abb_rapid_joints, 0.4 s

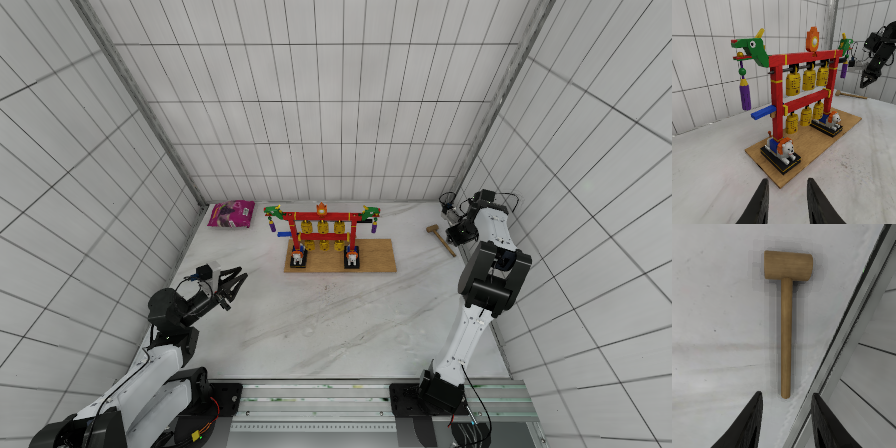R joints -25 129 113 -56 -7 -46, 477 -497 77, 32 -3 -95, 36 -92 15, 35. L joints 10 54 9 43 52 1, 278 213 185, 74 -67 -4, -67 -74 1, 30. Camera -47 -62 794, 64 1 -77, 0 -100 -1
T_ROB_R: MoveAbsJ [-24.7,129.4,113.5,-56.0,-6.8,-46.2], vmax, fine, tool0;
T_ROB_R: g_MoveTo 35.1;
T_ROB_L: MoveAbsJ [9.5,54.4,8.7,43.4,51.6,1.2], vmax, fine, tool0;
T_ROB_L: g_MoveTo 29.5;

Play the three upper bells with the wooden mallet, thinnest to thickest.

T_ROB_R: MoveAbsJ [-24.5,131.8,111.8,-51.8,-6.8,-46.0], vmax, fine, tool0;
T_ROB_R: g_MoveTo 35.8;
T_ROB_L: g_MoveTo 29.7;
